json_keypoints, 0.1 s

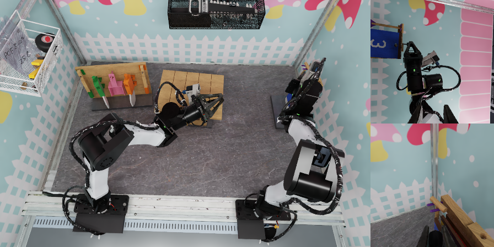R 451 -453 265, 92 -39 -10, -39 -92 1, 14. L 328 -124 269, 43 -87 25, 4 29 96, 23. Camera -139 -19 922, 48 2 -87, 4 -100 0
{"right": {"points": [340.7, -406.9, 276.5, 457.4, -437.6, 264.5, 444.0, -469.3, 264.7]}, "left": {"points": [276.4, -19.2, 239.6, 328.4, -117.4, 289.9, 326.7, -129.9, 248.6]}}

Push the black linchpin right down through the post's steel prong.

{"right": {"points": [337.8, -406.8, 271.3, 453.6, -439.0, 257.1, 441.4, -467.8, 257.0]}, "left": {"points": [276.4, -19.3, 239.5, 328.5, -117.3, 290.1, 326.7, -130.1, 248.1]}}
